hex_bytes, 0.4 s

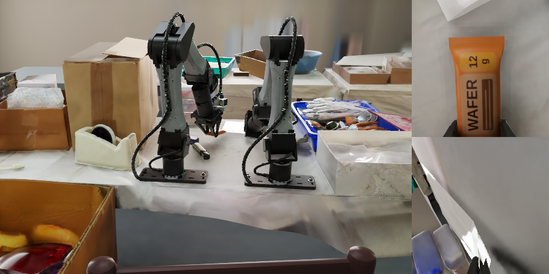R 157 497 1349, -21 59 78, -12 78 -62, 3. L 19 477 1278, 21 95 23, 80 -3 -60, 37. Camera 517, 0 36 93, 100 0 0

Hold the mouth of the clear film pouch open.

8127B97DBAC9803709FFF7E392284C8277FB769A5E
